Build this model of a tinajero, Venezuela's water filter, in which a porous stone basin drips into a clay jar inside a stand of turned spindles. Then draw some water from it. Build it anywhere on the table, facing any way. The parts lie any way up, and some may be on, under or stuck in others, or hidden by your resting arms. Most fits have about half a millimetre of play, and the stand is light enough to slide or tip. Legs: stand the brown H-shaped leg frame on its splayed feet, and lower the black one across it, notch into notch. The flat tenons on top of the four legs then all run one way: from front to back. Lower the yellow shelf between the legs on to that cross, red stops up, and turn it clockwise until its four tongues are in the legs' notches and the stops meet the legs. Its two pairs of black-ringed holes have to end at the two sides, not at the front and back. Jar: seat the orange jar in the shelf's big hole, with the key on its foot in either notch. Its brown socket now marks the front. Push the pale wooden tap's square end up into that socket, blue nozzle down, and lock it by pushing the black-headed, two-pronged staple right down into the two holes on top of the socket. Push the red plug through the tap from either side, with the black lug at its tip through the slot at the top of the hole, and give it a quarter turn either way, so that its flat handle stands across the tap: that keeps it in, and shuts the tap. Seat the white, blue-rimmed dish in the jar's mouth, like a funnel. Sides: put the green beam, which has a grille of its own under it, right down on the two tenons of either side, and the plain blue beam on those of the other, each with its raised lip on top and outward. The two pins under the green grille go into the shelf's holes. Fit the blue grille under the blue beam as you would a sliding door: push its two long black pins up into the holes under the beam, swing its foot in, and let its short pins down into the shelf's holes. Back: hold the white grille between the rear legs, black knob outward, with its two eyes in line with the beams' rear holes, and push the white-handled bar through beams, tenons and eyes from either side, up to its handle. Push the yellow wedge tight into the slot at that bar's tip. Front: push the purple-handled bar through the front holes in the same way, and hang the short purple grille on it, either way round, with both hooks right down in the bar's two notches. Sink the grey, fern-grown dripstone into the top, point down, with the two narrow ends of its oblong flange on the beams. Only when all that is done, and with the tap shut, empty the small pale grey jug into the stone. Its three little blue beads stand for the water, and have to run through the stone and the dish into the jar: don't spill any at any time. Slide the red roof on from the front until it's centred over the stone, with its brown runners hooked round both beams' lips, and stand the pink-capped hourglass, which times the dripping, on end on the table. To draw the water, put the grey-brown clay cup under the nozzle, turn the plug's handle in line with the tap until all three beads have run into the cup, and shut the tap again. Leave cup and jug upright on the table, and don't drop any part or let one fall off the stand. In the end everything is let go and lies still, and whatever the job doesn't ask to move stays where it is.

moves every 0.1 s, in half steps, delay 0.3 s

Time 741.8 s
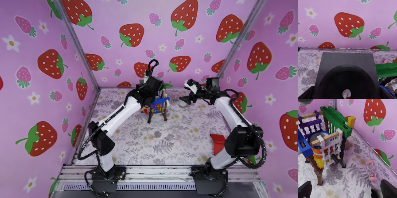C550 R557652395426545550550488586094 L499634395488544589599508510084

R485526497492494504500 L528488516513486489490
R485526497492494504500 L524484518512488491490
R485526497492494504500 L524484515509490492490
R488526496492496504500 L514494508502492494490
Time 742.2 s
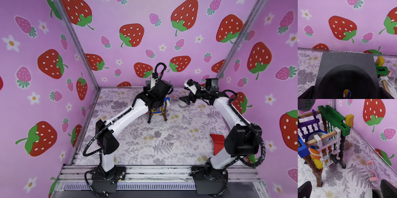C550 R557652396426544550551488585094 L509637395488540591599504512084

R492518497493498502500 L508502503496492495490
R497508498 L502510501491492496490
L500512500488494496490
L495508496490496497490
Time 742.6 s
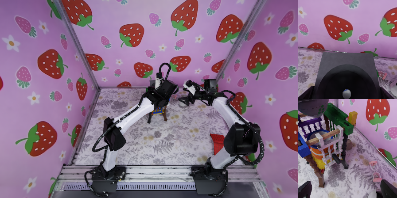C550 R556656396424545547549492587094 L515639398487541590599500514084

L489510494491496498490
L486508495491496498490
L486504499492496497490
L487500501495496496490
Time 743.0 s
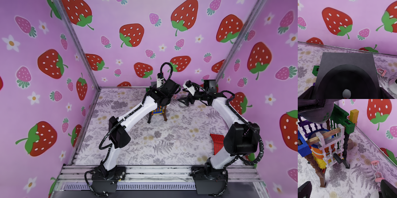C550 R556656396424545547549493587094 L516643398486547587599500515084

L487502501494498498490
L487502501494498498490
L486502502492496497490
L483498503494496498490
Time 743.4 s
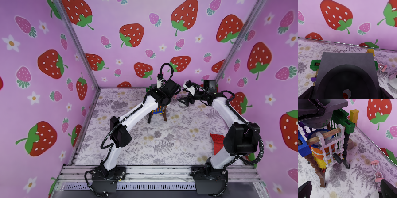C550 R555656396424545547549493587094 L517645397487551585599500515084

L483494503
L482490501
L483488503
L483486503
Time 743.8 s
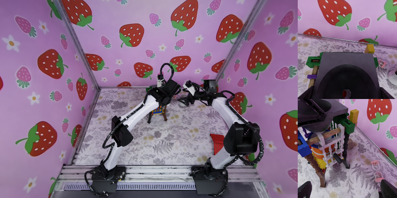C550 R555656396424545547549493587094 L517647397488555583599500514084

L482484504504496498490
L485484504
L489484502
L493484500
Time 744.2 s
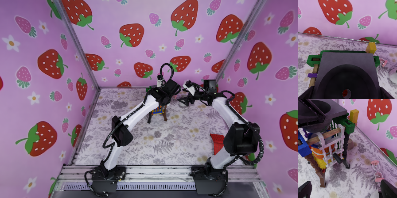C550 R555656396424545547549493587094 L517648397488555582599500515084

L495486496
L495486496
L495486496
L495486496
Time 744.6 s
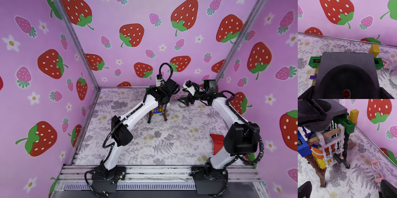C550 R555656396424545547549493587094 L516648398487555582599500515084

L497486498
L498490499
L500496500
hold
hold
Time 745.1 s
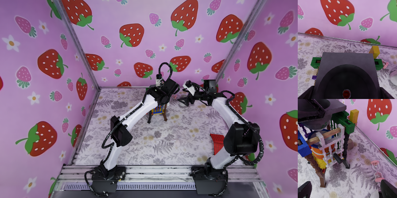C550 R555656396424545547549493587094 L515646398487554583599499516084

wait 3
L501508498
L505512496
L505516496499498502490
L504512498
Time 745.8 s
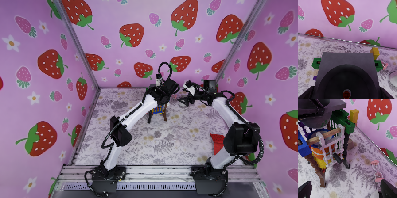C550 R555656396424545547549493587094 L515646398487554583599499516084

L502508501
L503508500
L504502498
hold
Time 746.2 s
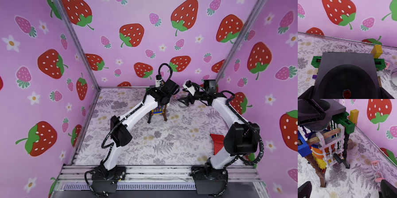C550 R555656396424545547549493587094 L515649398485554583598500517084

hold
hold
hold
hold
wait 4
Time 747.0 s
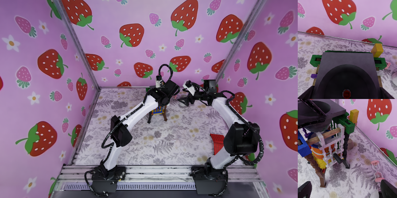C550 R556656396424545547549493587094 L515649398485554583598500517084

L499500502
L500502500502502501490
hold
L501502498503502500490
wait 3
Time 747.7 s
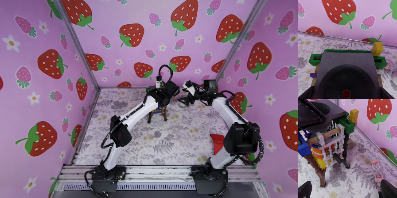C550 R556656396424545547549493587094 L515650397486554583598500517084

hold
hold
hold
hold
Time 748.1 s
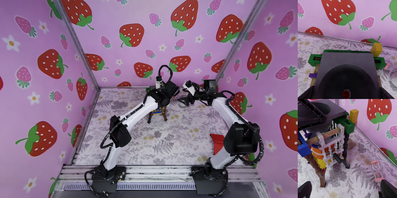C550 R556656396424545547549493587094 L515650398486553583598499517084

hold
hold
L496506502
L494510505
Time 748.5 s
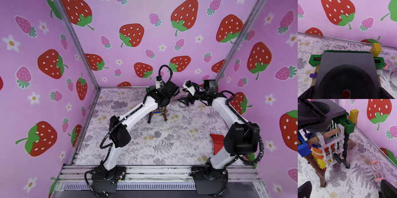C550 R556656396424545547549493587094 L515649397486553584599499517084

L494510505500500497490
L495510506
L496512505
L498516503
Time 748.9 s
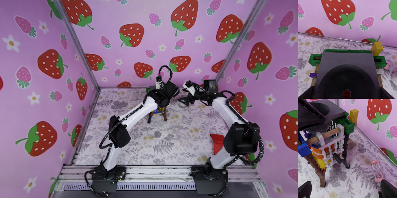C550 R556656396424545547549493587094 L515650397486553584599499517084

L498516503
L498514503
L499512502
L499510502
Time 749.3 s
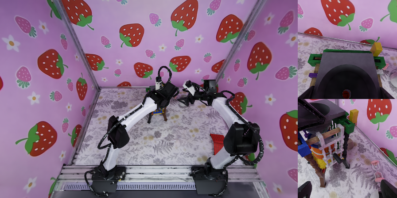C550 R556656396424545547549493587094 L515650397487552585599497517084

L499510502
L498510503
L499510502
L499510502
L499510502
L499508502
L499508502
L499508502
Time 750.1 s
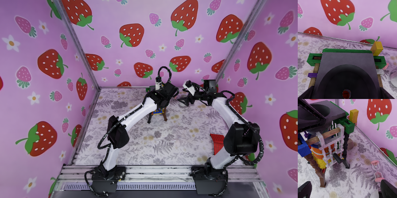C550 R556656396424545547549493587094 L515651397488552584599497516084

L500508500
L500508500
L500506500
L500506500
L500506500
L500506500
L500506500
L500504500
L500504500
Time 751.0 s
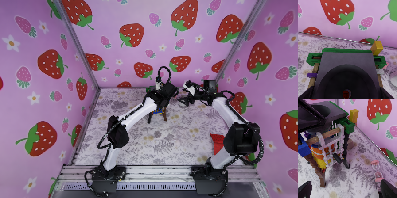C550 R556656396424545547549493587094 L515651397488553584599497516084

hold
hold
hold
hold
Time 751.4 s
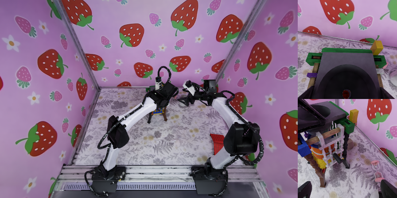C550 R556656396424545547549493587094 L515651397488553584599497516084

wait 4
L500504500
L500506500499500502490
L501508498
L501510498499500504490
L501512498
L501512498498500506490
L501514498498500506490
L501512498
L501512498
L501512498
L501512498
L501512498
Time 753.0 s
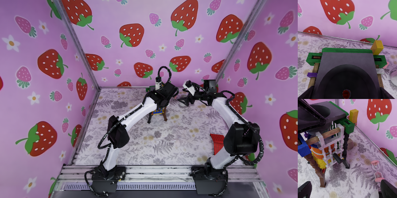C550 R556656396424545547549493587094 L515651397488553584599498516084

L501510498
L501510498
L501510498
L501510498
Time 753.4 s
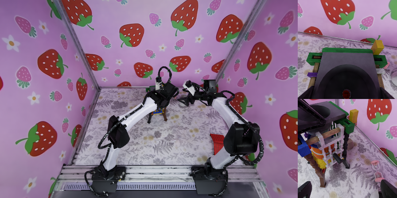C550 R556656396424545547549493587094 L515651397487553584599499516084

L501510498
L501508498
L501508498
L501508498
L501508498
L501506498
L501506498
L501506498
L501506498
L501504498
hold
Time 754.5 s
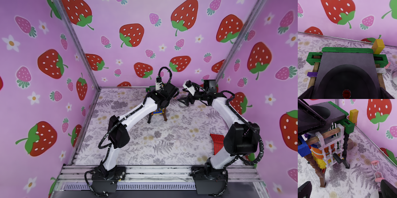C550 R556656396424545547549493587094 L515652397486553584599500516084

hold
hold
L500504500
L500504500500498500490
hold
L500504500
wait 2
L500502500
L500500500500500500490
L499500502500500500514
L497500500500500500511
L500500500500500500511
L503494500
L503494500
L502496501
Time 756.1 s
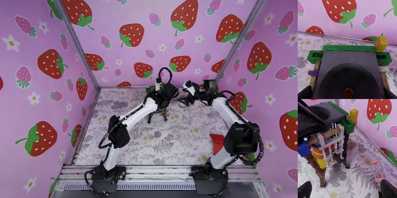C550 R556656396424545547549493587094 L515653397485553583599502517093

L502496501
L502496501
L503496500
L503496500
L503496500
L500494500
L500494500
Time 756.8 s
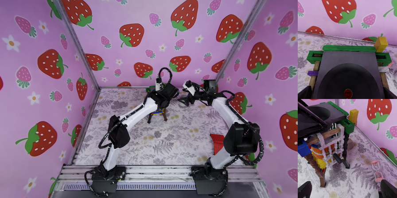C550 R556656396424545547549493587094 L515653397485553583599501517093

L500494500
L500494500
L500494500
L500494500
L500494500
L500494500
R516488499 L502492494
R530478497501498498500 L502488487
R553464502507492498500 L501484481
R571450508514484501500 L501478478
R554466508510484503500 L501480478
R551502515505482506500 L502476477
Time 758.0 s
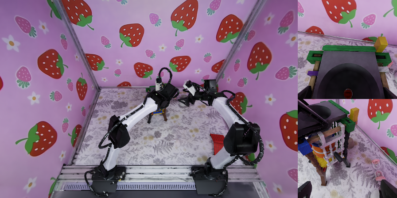C550 R558654395424546547549492587094 L515653397485553583599501517093

R551526522501480508500 L501474476
R560526534503480512500 L502470474
R568532543507484515500 L504464468
R561540542507486518500 L503460462
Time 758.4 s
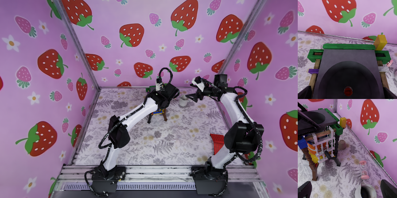C550 R568648398422542546544484589094 L515653396485554583599502517093

R552546544506486519500 L502456460
R533534529503490517500 L499458467504498495500
R533540529503492517500 L500452463504498495500
R533546529501494518500 L498444459505498494500
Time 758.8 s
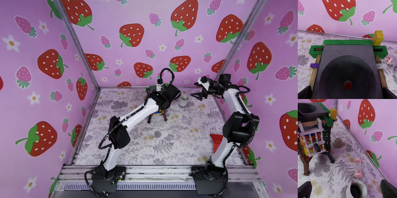C550 R579653406418536544541483590094 L516652393485555582599504516093

R542562541500496520500 L498438456509496492500
R537556534500498517500 L495442469510494490500
R533560532498498516500 L487432481508496489500
R530558530501498516500 L479420492508498486500
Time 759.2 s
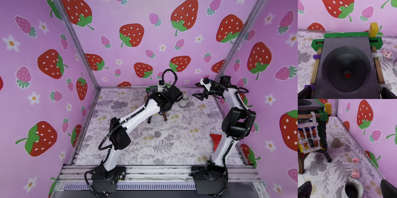C550 R584660411415531543540484590094 L518651387485557581599507513093

R534574535499500519500 L477412498506500485500
R530564527498500516500 L480426497508500486500
R528572523495500516500 L468438513504508488500
R521580518493500517500 L456452530499514492500
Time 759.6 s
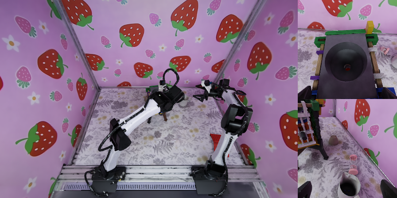C550 R588669415414527543541486590094 L518647384488559580599506511094

R522600521489500519500 L446446540497520490500
R518588513487502518500 L462436532505516486500
R514590508485502517500 L465436527508522486500
R506590505487502518500 L464444528508530489500
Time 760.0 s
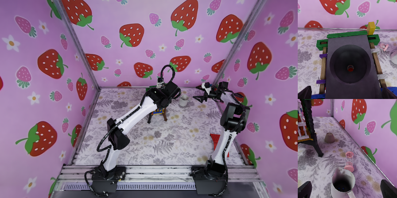C550 R591677419413523544542486590094 L512646388492565575600508504094

R505590506488500516500 L465446531508532489500
R499602502485500517500 L449440539511536488500
R492602497487500515500 L446436540513544489500
R486588489489498514500 L443442530516552492500
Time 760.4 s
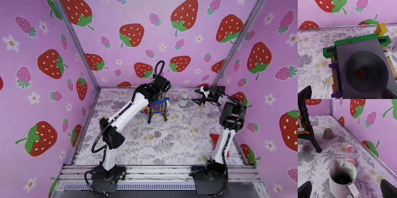C550 R592688420413521544544492590094 L505647392501570571599507491094

R486576489492498511500 L445440524522558491500
R488552493494498511500 L449442512524560491500
R489536494496498509500 L455440507529562491500
R494528495494498508500 L458440499534562490500
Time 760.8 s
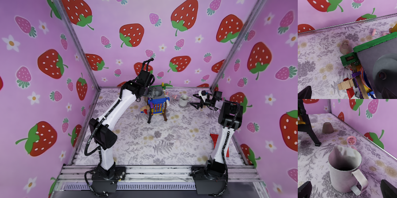C550 R591700420413520545545497589094 L492648397515574565596506471094

R496526495494496508500 L460444490537562490500
R496528492491496508500 L461448482538562488500
R496528492491496508500 L463448476542562486500
R498526493492498507500 L469454467545560486500
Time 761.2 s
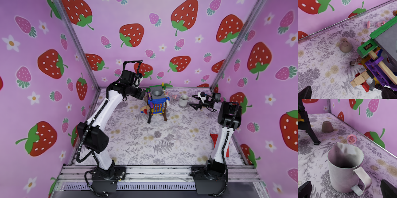C550 R590701420413519546546495589094 L481651396534573560585504447094

R498514496495498504500 L477458463545556486500
L492450474542544486500
L501452481541538488500
L503456485538530488500
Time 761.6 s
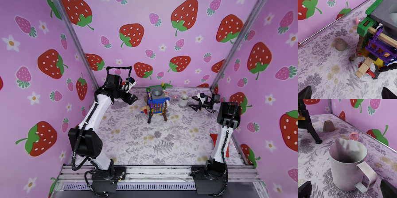C550 R590704419412518544545500589094 L471654391552567553569504428094

L500464483536526489500
L497460488533518489500
L501458496530514493500
L506458502528510493500
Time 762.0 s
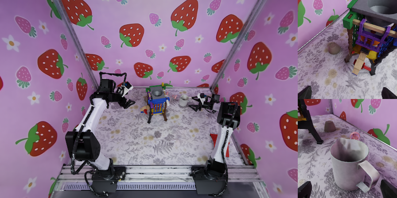C550 R589704419412517543544502590094 L470657387564560549557506418094

L506462505525508493500
L505468504524504495500
L504470505522502494500
L502466507521502495500
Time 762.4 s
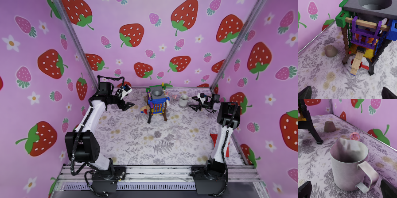C550 R590704419412517543544501590094 L470658386568556547552508415094

L501456508522500497500
L498450509522500497500
L500452507520500497500
L499454504518500496500
